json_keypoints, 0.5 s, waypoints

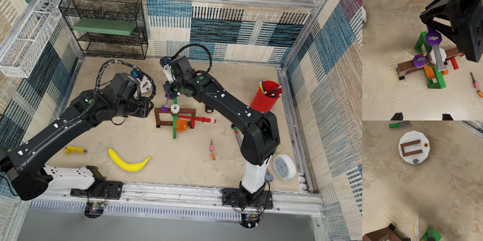R 381 36 227, 54 44 -72, 65 -76 2, 13. L 247 106 283, 56 -38 -74, -29 -92 26, 33. Camera -184 -28 946, 49 1 -87, 6 -100 2
{"right": {"points": [316.6, -16.4, 312.9, 370.6, 48.9, 226.4, 392.0, 23.6, 227.0]}, "left": {"points": [179.9, 151.5, 371.2, 239.3, 81.5, 289.6, 254.5, 130.1, 276.0]}}

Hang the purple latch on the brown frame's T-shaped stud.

{"right": {"points": [306.0, -6.1, 292.6, 357.1, 62.2, 207.5, 371.6, 48.4, 207.6]}, "left": {"points": [179.9, 151.0, 370.9, 239.6, 82.1, 288.4, 254.5, 131.4, 275.2]}}
